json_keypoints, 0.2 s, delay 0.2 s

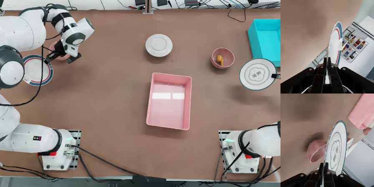R 340 -681 195, 42 79 -45, -40 61 68, 6. L 436 586 193, -36 82 -45, -71 7 70, 6. Camera -44 25 1046, 32 2 -95, 1 -100 -2
{"right": {"points": [289.5, -775.0, 249.4, 345.1, -688.3, 186.5, 334.8, -672.7, 204.0]}, "left": {"points": [479.3, 488.5, 247.3, 426.6, 587.3, 202.3, 444.9, 585.5, 184.4]}}

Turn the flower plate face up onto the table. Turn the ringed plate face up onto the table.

{"right": {"points": [281.5, -775.4, 208.2, 332.4, -686.2, 145.4, 332.8, -676.4, 162.8]}, "left": {"points": [481.0, 493.3, 207.0, 437.0, 595.8, 161.6, 444.4, 589.3, 144.1]}}
